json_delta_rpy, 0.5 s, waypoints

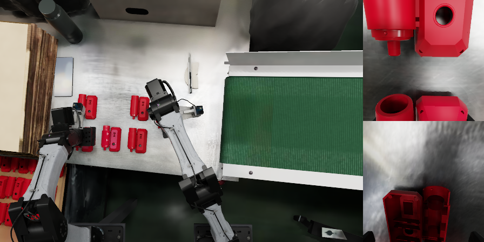R 418 -43 54, -1 -5 -100, -98 -18 1, 91. L 368 286 20, 17 4 -99, -4 -100 -5, 70. Camera 286 -92 1083, 12 1 -99, 0 -100 -1

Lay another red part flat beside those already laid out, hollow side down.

{"right": {"position": {"x": 4.5, "y": -3.2, "z": -28.0}, "rotation": {"roll": 0.6, "pitch": 0.2, "yaw": 0.0}, "grip": 0.95}, "left": {"position": {"x": 2.4, "y": 0.3, "z": 0.0}, "rotation": {"roll": 0.1, "pitch": -0.6, "yaw": 0.0}, "grip": 0.62}}
